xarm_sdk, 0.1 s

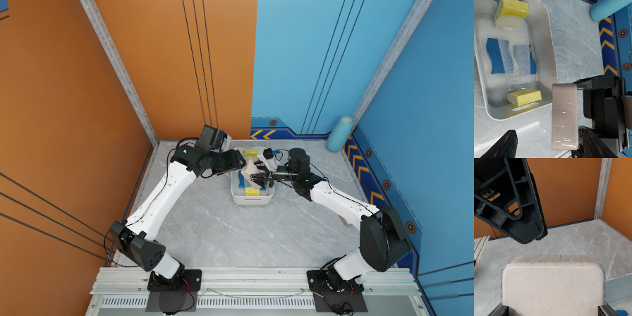R 333 11 259, 21 96 -18, 97 -23 -7, 59. L 330 65 303, 40 -57 -71, -13 -81 58, 59. Camera -113 56 881, 64 1 -77, 1 -100 -1
right.set_servo_cartesian([332.9, 11.1, 259.1, -158.2, -78.7, 55.3])
right.set_gripper_position(538)
left.set_servo_cartesian([330.1, 64.7, 302.5, 141.1, -23.5, 8.8])
left.set_gripper_position(538)

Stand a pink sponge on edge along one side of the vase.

right.set_servo_cartesian([332.9, 11.1, 259.2, -158.3, -78.7, 55.3])
right.set_gripper_position(501)
left.set_servo_cartesian([316.5, 64.4, 313.1, 140.1, -24.1, 9.4])
left.set_gripper_position(530)
